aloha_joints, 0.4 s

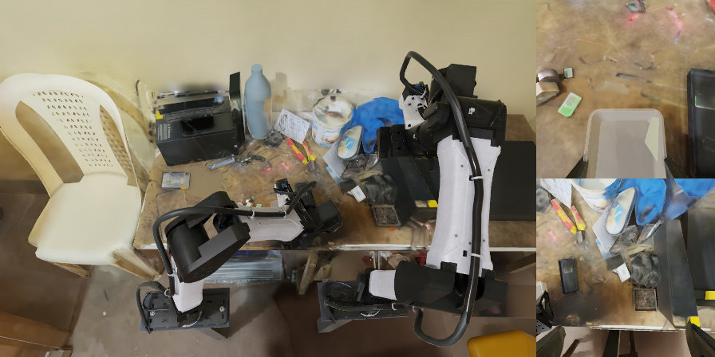R joints -14 77 99 -85 -5 -11, 269 -282 309, 47 -2 -88, -3 -100 1, 92. L joints -65 107 61 -33 -42 -75, 252 -33 42, 67 17 -72, 25 -97 1, 50. Camera -127 27 845, 53 -2 -85, -5 -100 0
[-1.128, 1.864, 1.061, -0.584, -0.739, -1.307, 0.54, -0.249, 1.338, 1.728, -1.485, -0.087, -0.196, 1.00]

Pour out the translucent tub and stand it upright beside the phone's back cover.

[-1.152, 1.890, 0.973, -0.443, -0.859, -1.272, 0.49, -0.249, 1.338, 1.728, -1.485, -0.087, -0.196, 1.00]
